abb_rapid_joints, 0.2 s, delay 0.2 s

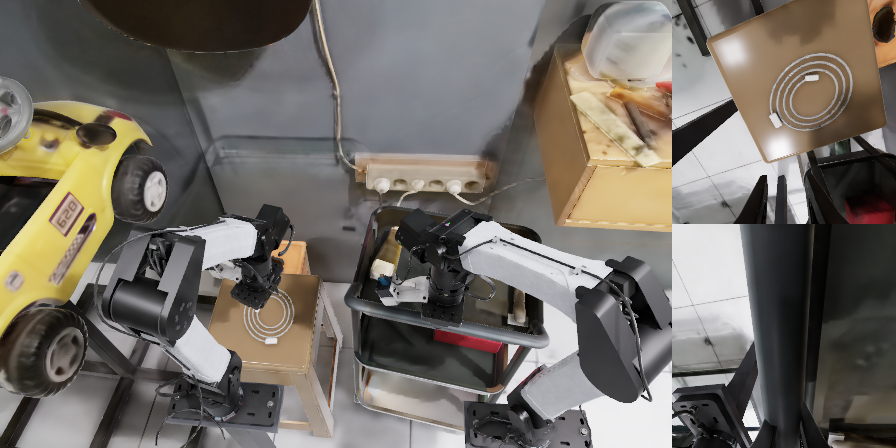R joints 43 81 57 -67 -2 -38, 155 -114 89, -5 0 -100, 99 -16 -5, 15. L joints -13 86 41 -45 -9 -83, 214 249 9, 3 16 -99, 94 -34 -3, 29. Camera -247 -16 887, 60 11 -79, 10 -99 -6
T_ROB_R: MoveAbsJ [43.2,81.0,56.6,-67.5,-2.0,-37.8], vmax, fine, tool0;
T_ROB_R: g_MoveTo 15.1;
T_ROB_L: MoveAbsJ [-13.0,85.7,40.5,-45.4,-8.9,-82.8], vmax, fine, tool0;
T_ROB_L: g_MoveTo 28.9;

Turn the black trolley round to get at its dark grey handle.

T_ROB_R: MoveAbsJ [39.1,77.9,56.1,-69.1,0.7,-57.6], vmax, fine, tool0;
T_ROB_R: g_MoveTo 0.0;
T_ROB_L: MoveAbsJ [-19.5,97.7,34.9,-32.3,-14.2,-103.0], vmax, fine, tool0;
T_ROB_L: g_MoveTo 28.1;
